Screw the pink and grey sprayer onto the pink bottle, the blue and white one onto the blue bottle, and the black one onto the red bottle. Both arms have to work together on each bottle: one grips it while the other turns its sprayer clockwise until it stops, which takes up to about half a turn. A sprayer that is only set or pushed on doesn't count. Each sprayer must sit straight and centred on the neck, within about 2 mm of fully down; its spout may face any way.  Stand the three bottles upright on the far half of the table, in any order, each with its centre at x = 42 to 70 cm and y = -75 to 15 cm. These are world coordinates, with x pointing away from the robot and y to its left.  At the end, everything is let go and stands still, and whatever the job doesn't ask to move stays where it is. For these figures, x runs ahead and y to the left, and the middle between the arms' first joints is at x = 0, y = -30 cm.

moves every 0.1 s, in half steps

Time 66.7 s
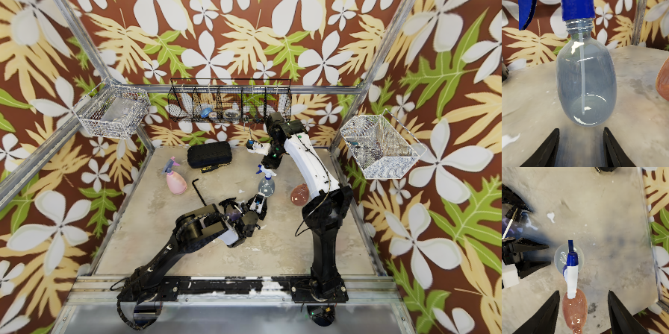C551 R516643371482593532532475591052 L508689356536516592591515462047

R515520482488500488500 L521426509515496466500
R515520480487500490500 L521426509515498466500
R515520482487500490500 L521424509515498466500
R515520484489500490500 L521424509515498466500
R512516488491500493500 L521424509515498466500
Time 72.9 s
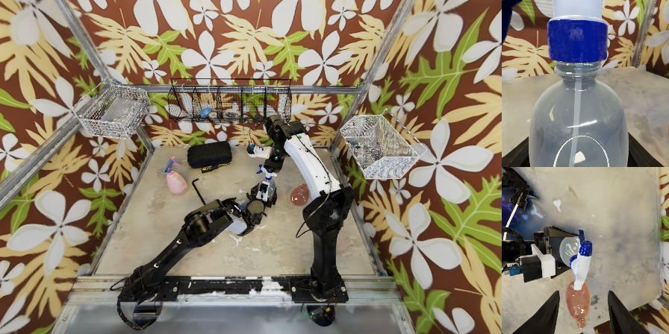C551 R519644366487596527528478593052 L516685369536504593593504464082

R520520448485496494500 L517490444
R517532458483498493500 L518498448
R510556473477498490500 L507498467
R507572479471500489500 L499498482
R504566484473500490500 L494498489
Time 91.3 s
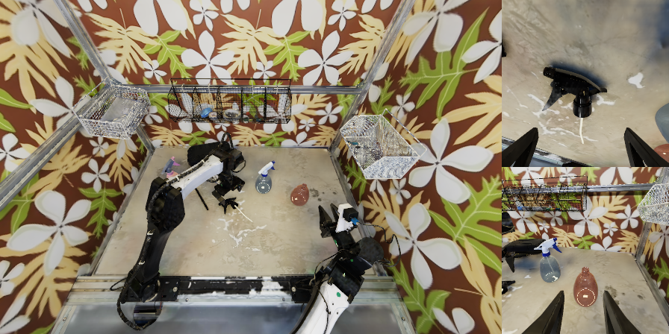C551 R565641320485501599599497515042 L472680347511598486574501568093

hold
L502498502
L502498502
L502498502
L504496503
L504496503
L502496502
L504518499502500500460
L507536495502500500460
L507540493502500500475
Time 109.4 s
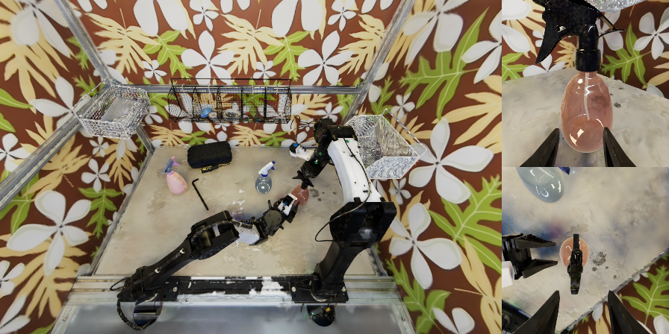C551 R557643359496597525562483576052 L547680350567504574574504433047

R506512487490500496500 L502496498
R506512489490500496500
R505512491492500497500
R503508492
R503504496
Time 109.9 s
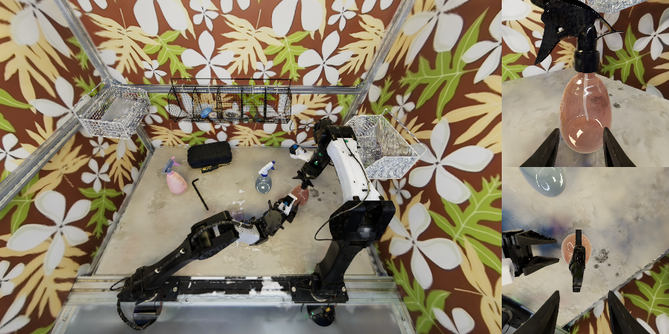C551 R558644358497598521562485577052 L547680349567504574574504433047

hold
hold
hold
R499530496488496500500 L500500500498500500540
R499556492476490500500 L500500500498500500540
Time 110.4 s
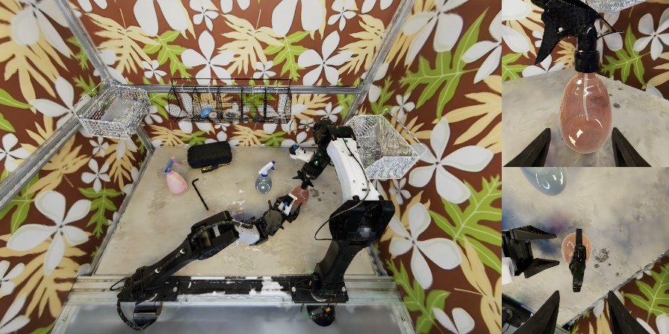C551 R558646358498598519561486578052 L547680349567504574574504433076

R498576490472488500500 L509502507500500502527
R498578488472488500500 L516506515500500502508
R498562490482492499500 L523510522
R498548498490496500500 L522526526
R498544502 L520538527497500508500
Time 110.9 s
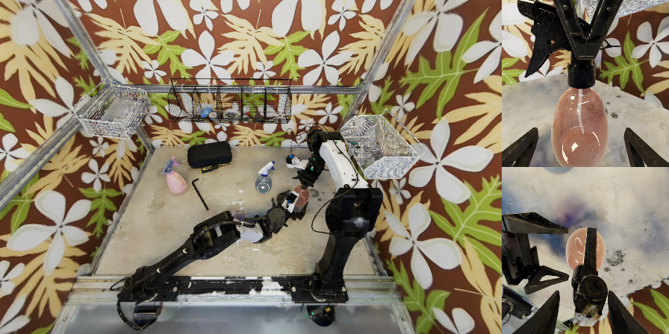C551 R558658356497600504557498582052 L551678352567501574574502433093

R497544504 L518540525497500508500
R497534504 L509532522497500508500
R499520506 L506528523497500508500
R499508508 L506524525497500506500
R497506504 L510522528
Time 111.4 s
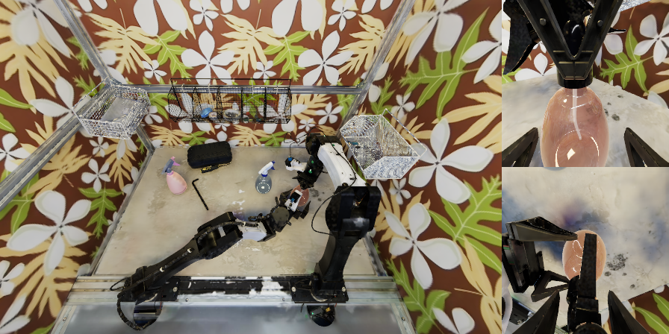C551 R558663357497600504557498582052 L555680354567501574574502433093

R498506502 L505526521497502506500
R498506500 L503530519497502508500
R498506500 L505528519497502508500
R498506498 L509526522497502506500
R498504498 L507526521497502506500
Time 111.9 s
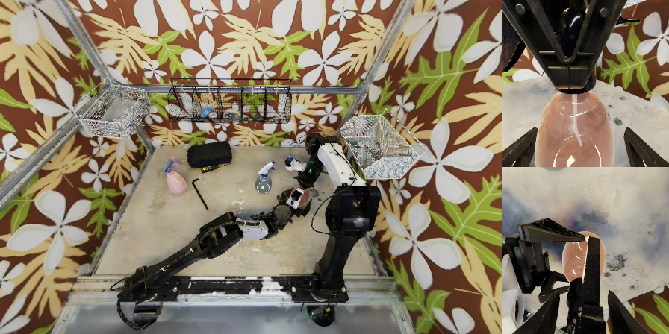C551 R558663357497600504557498582052 L557680357567502574574502433093

L501526516497502506500
L498526512497502508500
L496524510497502506500
L496522510497502506500
L496520510
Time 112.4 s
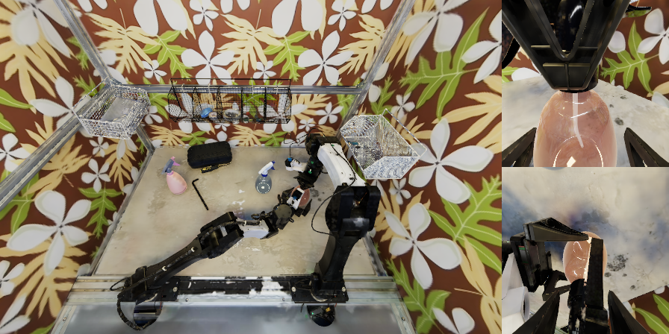C551 R558663357497600504557498582052 L558681357567503574574503433093

L496520510
L497518508
L497512506
L500504502
hold
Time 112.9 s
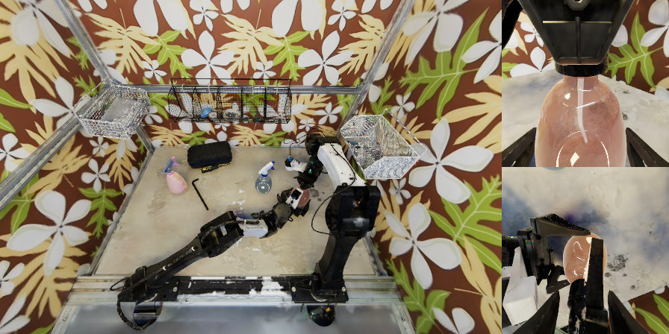C551 R558663357497600504557498582052 L557684358567505574574504432093

L502496498
L500496500
hold
hold
hold
R500500500500500500472 L500498500500500500479
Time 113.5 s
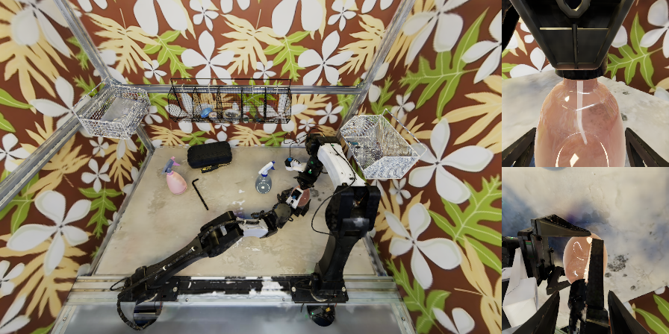C551 R558663357497600504557498582046 L557684358568505574573504432089

R500500500500500500472 L500498500500500500479
R500500500500500500485 L500498498500500500488
R500500502500500500495 L500498500502500500490
R500500500500500500495 L500498500502500500490
R500500502500500500495 L500498500500500500490
R500506502500504500505
R500512502500510500500
R500518500500514500500
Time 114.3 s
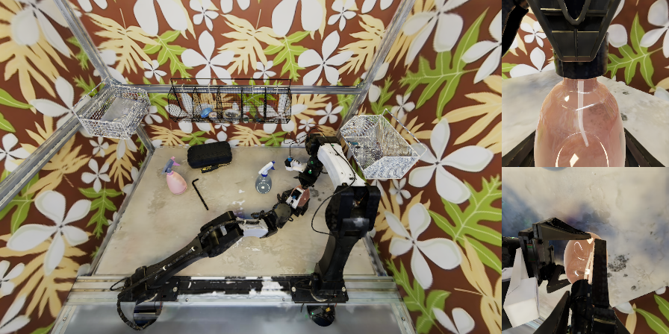C551 R558663357497600504558498582030 L557684358568505574573504432083

R500524498498518500500
R500522498498548500500
R500522498498578500500
R502522498496600499500
R502522498496612499500
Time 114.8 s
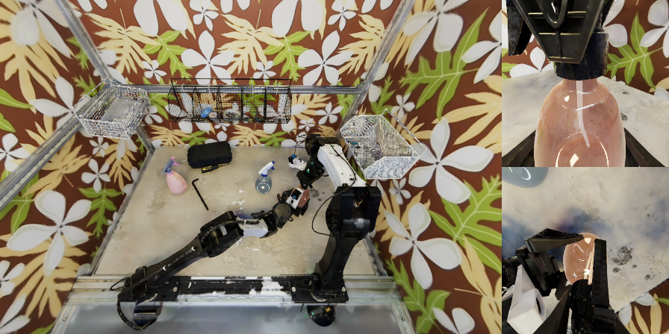C551 R558664357499600506581497558030 L557684358568505574573504432083

R500522498496618501500
R500522498496622501500
R500520498496590501500
R501520496496558501500
R501520496496532501500
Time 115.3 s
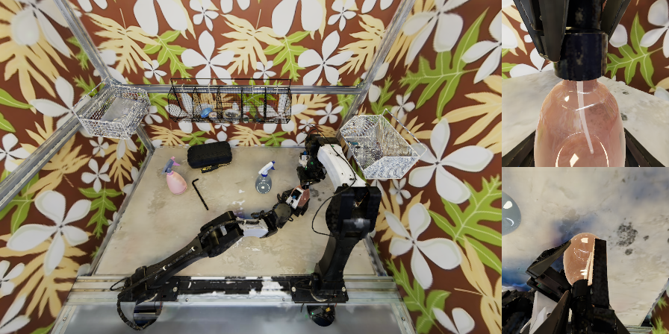C551 R558664358502600506599497510030 L557684358568505574573504432083

R500520498496520501500
R500520498496514501500
R501520496496510499500
R501520496496508499500
R500520498496506501500
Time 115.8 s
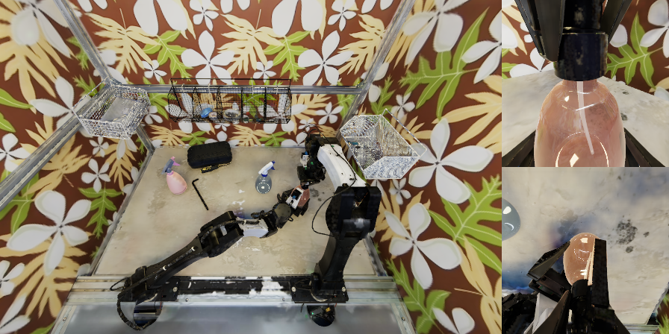C551 R559664358502600506600497505030 L557684358568505574573504432083

R500520498496506501500
R500520498496506499500
R500520498496506499500
R501520496496506499500
R500520498496504499500
R500520498496544501500
R500520498496582501500
R500520498496614501500
R500520498496630501500
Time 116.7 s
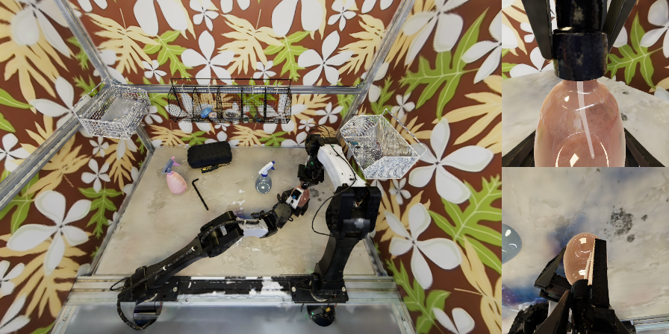C551 R559664358504600504596497471030 L557684358568505574573503432083

R498520498496638501500
R500518498496640501500
R500514498498642502500
R500512498498644502500
R500510498498644502500 L500500500502484500490
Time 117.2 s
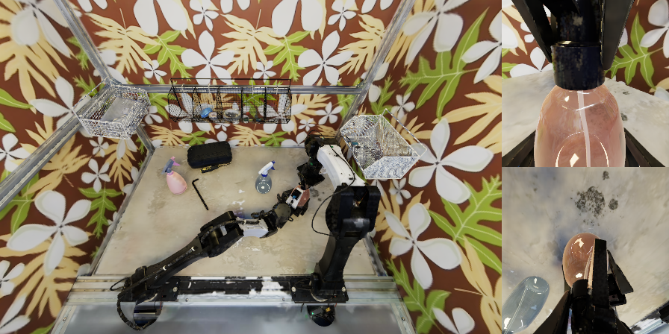C551 R560665357506600500544497410030 L557684358567505574574503432083

R500510498498646502500 L498500500502468500490
R500510498498646502500 L495498505502452500490
R500510498498646502500 L495500505502444498490
R500510498498606502500 L493500503502458500490
R499510496496568501500 L492500499500474500490
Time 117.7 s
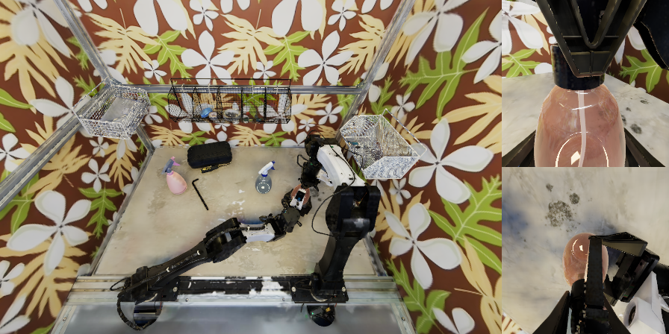C551 R561665357505600497475499403030 L557684359549504587587504451083

R497510493496544501500 L492500497500486502490
R497510493496532501500 L492500497500488500490
R499510494496526501500 L494500497500488500490
R499510494496522501500 L494500497500490500490
R499510494496518501500 L494500497502492500490
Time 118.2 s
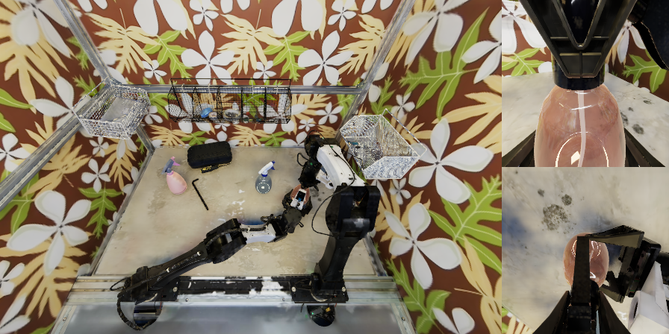C551 R560665357504600496463498407030 L556684359546505589588504454083

R501510494496514499500 L496498499502494498490
R503510496496508499500
R503508496
R505508497
R505508497
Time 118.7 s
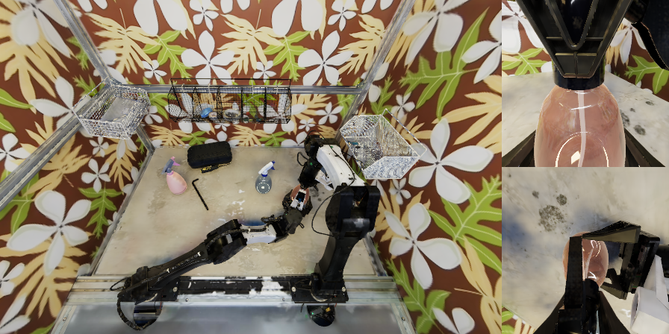C551 R560665357503600496459498409030 L556684358544505590590504456083

R505508497
R505508497
R503508496
R503508496
R503508496
R503508496
R502496498496484499514
R502484502496470499514
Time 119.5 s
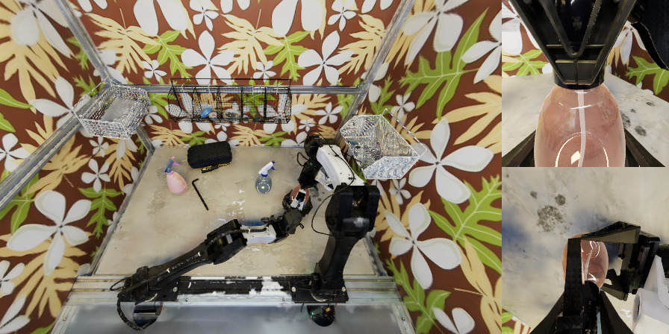C551 R560667356502600494459495409038 L556683358543504590590505457083

R502452502507464497509
R503406509523462495500 L504504499
R503390509531464497500 L506502499496506499490
R504368503537466496500 L506504499496506499490
R505356497541466494500 L504504499
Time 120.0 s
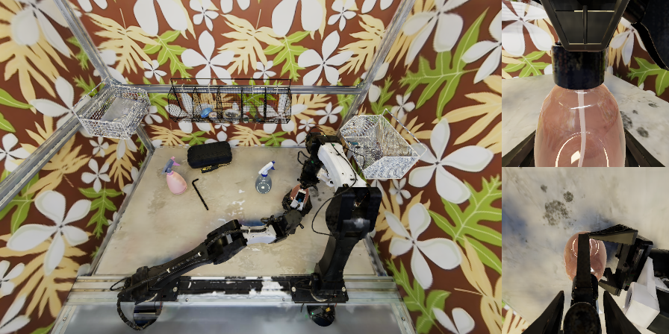C551 R560660356503600499470499405042 L555683358542503590590505457083

R503358492539466494500 L504504499
R503374468531472495500 L502488510
R505394444523478494500 L499474522
R505408428517482495500 L500458528
R505432416515484494500 L496456552500508502490
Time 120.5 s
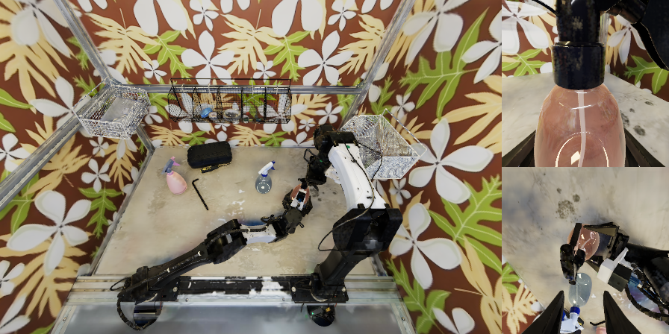C551 R559645349503600510477510403042 L556684359545505589589505454083

R505448418513484494500 L493456570500512500490
R506462424513484494500 L490456575502514498490
R505462442515484494500 L493456568502512498490
R506462460515486494500 L501460545503512496490
R505462481515486494500 L510476524502512498490
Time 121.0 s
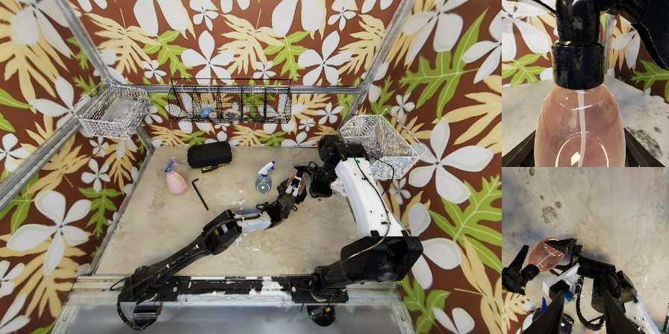C551 R559644336503600509477509403042 L553680373550505587587504450083

R505464493515486494500 L510494514502510500490
R505466497515486494500 L508506511500506500490
R505466497515486494500 L505516509
R504464499515486494500 L500532510
R506464499517486495500 L496544512
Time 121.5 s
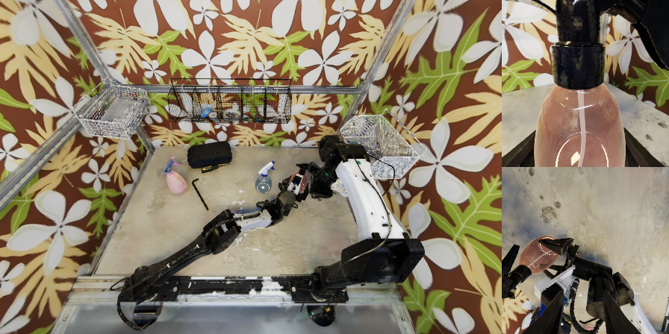C551 R559643335503599510479510403042 L556677374554503584584503446083

R506466501515488496500 L494548513
R506474503511490496500 L494544515
R505486505505494497500 L492534515
R505494505 L492524513
R504500503 L495518509
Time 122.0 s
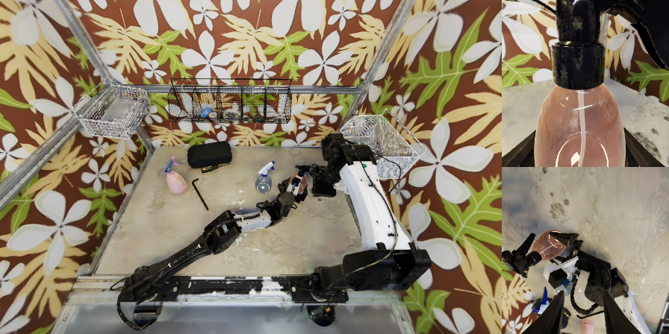C551 R560639335503599515484516402042 L556681375554504584584503446083

R504502501 L495518507
L495516507
L495518507
L495514505
L497508504
